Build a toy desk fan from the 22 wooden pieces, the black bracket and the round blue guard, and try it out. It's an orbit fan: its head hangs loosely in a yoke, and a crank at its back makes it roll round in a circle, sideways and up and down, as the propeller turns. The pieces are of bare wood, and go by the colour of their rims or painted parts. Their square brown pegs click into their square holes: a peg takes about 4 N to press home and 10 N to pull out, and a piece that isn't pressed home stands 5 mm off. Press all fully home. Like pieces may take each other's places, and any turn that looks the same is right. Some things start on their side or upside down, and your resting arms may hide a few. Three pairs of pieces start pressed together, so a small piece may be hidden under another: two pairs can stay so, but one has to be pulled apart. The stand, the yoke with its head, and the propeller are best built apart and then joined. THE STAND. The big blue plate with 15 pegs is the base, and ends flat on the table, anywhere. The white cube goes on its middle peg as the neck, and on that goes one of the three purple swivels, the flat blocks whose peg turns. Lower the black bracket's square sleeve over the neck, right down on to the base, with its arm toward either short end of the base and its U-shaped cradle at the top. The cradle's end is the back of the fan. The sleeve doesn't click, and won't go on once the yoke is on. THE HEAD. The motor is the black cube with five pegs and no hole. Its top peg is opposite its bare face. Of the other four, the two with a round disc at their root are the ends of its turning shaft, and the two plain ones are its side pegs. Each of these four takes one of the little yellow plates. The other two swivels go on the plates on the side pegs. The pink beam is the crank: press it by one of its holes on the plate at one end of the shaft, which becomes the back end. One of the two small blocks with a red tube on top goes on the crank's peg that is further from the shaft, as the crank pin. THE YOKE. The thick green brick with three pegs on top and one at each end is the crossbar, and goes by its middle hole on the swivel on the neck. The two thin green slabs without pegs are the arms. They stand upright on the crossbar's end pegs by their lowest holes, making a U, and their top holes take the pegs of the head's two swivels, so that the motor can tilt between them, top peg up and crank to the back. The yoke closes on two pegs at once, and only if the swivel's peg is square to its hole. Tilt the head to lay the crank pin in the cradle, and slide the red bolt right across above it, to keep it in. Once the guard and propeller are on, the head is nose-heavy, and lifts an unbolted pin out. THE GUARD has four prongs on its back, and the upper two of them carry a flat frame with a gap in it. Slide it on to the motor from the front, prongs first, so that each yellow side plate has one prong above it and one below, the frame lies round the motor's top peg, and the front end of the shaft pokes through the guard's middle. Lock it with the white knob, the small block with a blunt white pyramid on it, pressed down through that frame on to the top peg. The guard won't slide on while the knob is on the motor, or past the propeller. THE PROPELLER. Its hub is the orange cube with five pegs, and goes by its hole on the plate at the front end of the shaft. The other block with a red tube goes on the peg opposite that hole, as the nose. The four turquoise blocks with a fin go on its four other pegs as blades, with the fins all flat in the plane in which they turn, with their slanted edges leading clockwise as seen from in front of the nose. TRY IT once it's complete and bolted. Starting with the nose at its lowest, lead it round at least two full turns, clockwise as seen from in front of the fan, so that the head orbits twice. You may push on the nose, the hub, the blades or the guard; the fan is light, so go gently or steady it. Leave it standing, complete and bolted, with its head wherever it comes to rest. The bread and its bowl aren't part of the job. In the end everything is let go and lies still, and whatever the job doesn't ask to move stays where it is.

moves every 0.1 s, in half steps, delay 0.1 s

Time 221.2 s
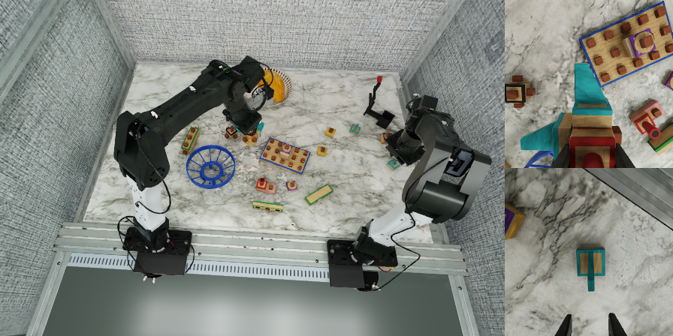C563 R620698361514598515555506417026 L501674375523597512570492429031

R506502500 L506482500504502496490
L502488500
L500492500
L500494500
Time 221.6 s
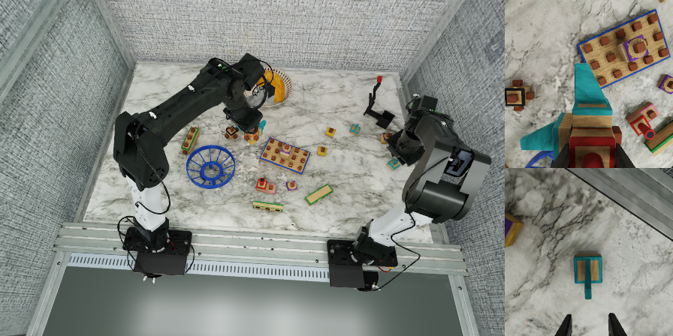C563 R621698361517597516555504416026 L502672375525596513569491428031

hold
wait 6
R500510502
R504520506
R513540509502498502500
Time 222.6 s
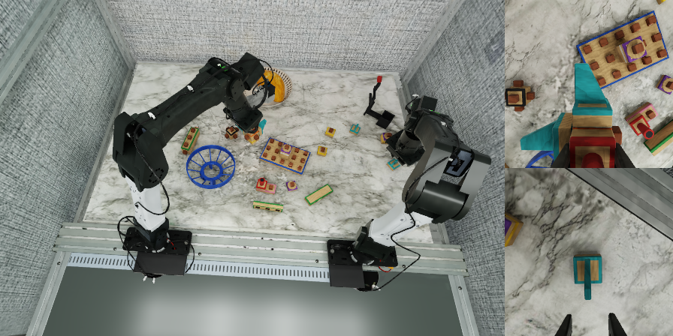C563 R621699361517597516555504417026 L502671375526596513569491428031

R519556517
R521558517502496504500
R521550519504496504500
R519530517506498502500
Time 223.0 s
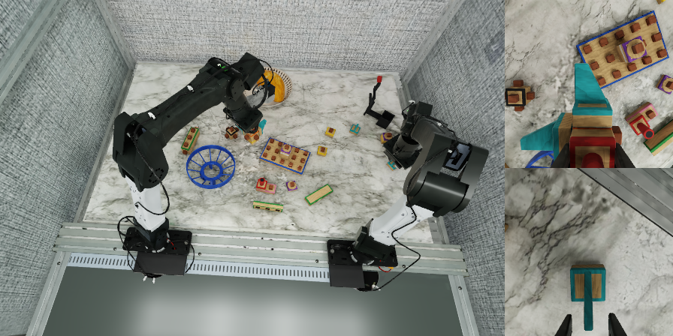C563 R623708362515598514557503418026 L502671375526596513569491428031

R513520517506498502500
R509512511
R505510508
R504510504
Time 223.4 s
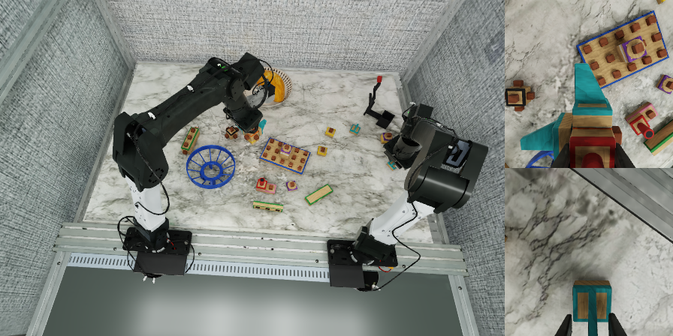C563 R624709364516597517558505418026 L502671375526596513569491428031

R502510502
R502510500500502504474
R502510500500502504474
R502508498500502502491
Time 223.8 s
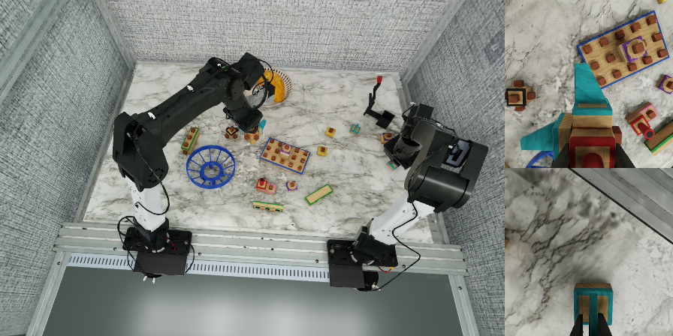C563 R624709364516597517558505418005 L502671375526596513569492428031

R502506500
R502506500
R502506500
R502506500
R502506500
R502492500
R500478498
R478450497504482500496
R454424497510464497496
